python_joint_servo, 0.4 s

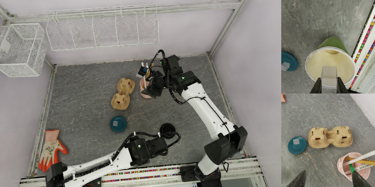R joints 21 104 102 -52 -30 -36, 403 -59 250, 29 66 -69, 92 -39 1, 69. L joints -73 100 87 -74 -8 8, 117 -5 141, 12 2 -99, -98 -16 -12, 22. Camera 54 -17 895, 43 -2 -90, -9 -100 -2
right.servo_j([0.366, 1.820, 1.787, -0.899, -0.526, -0.630])
right.gripper.move(0.069)
left.servo_j([-1.272, 1.753, 1.515, -1.299, -0.133, 0.131])
left.gripper.move(0.022)

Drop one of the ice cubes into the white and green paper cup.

right.gripper.move(0.071)
left.servo_j([-1.249, 1.752, 1.490, -1.274, -0.131, 0.155])
left.gripper.move(0.017)
